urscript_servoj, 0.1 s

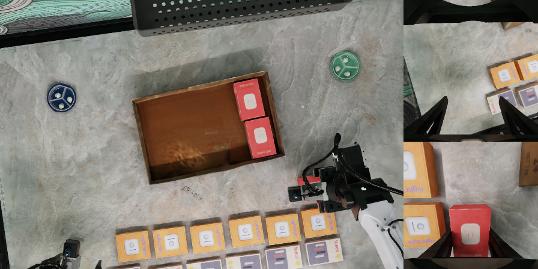R joints 5 98 60 -49 -14 -85, 291 -239 35, 2 24 -97, 100 0 2, 57. L joints 27 55 42 -57 19 41, 205 344 117, 44 -15 -89, -31 -95 1, 90. Camera 406 35 1273, 4 -1 -100, -14 -99 0
servoj([0.0850, 1.7128, 1.0395, -0.8618, -0.2389, -1.4873]) # right
rq_move(98) # right
servoj([0.4647, 0.9602, 0.7338, -0.9889, 0.3294, 0.7144]) # left
rq_move(8) # left

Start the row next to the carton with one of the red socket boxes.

servoj([0.0856, 1.7519, 1.0533, -0.8841, -0.2367, -1.4866]) # right
rq_move(132) # right
rq_move(6) # left
